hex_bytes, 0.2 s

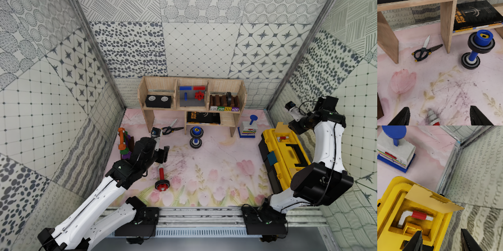R 543 598 487, 15 81 57, 83 -41 37, 44. L -125 630 375, 23 57 79, 96 1 -29, 68. Camera 881, 1 78 62, 100 -1 0

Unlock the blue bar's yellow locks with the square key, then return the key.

7D67F28307816DEC1C8298008008008008008003E6
